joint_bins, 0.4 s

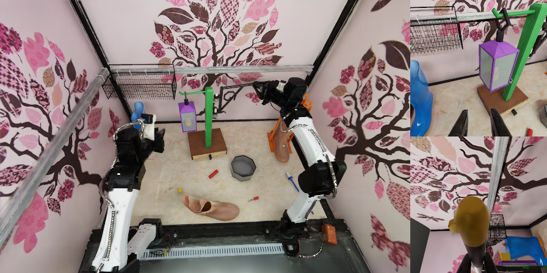R joints 4 103 109 -7 -31 91, 528 -180 473, 82 57 -2, -3 0 -100, 11. L joints -3 55 71 -32 13 4, 311 248 412, 93 -27 -26, -28 -96 0, 26. Camera -137 84 911, 64 -3 -77, -4 -100 0

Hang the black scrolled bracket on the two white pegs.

128 125 115 138 128 128 0 128 128 128 128 128 128 75
